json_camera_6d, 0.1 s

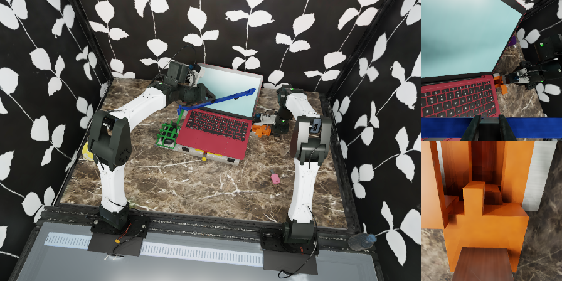R 298 -34 1073, -2 54 84, 25 -82 52, 18. L 1 -171 935, 78 1 63, 63 -5 -78, 16. Camera 909, 2 -54 -84
{"right": {"position": [0.298, -0.034, 1.073], "rotation": [-0.968, -0.221, 0.119, 0.250, -0.815, 0.522], "gripper": 0.018}, "left": {"position": [0.001, -0.171, 0.935], "rotation": [-0.019, -0.999, 0.045, 0.629, -0.047, -0.776], "gripper": 0.016}}

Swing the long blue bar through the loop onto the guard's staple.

{"right": {"position": [0.276, -0.039, 1.077], "rotation": [-0.966, -0.234, 0.107, 0.255, -0.815, 0.521], "gripper": 0.000}, "left": {"position": [0.001, -0.171, 0.935], "rotation": [-0.020, -0.999, 0.045, 0.629, -0.047, -0.776], "gripper": 0.000}}
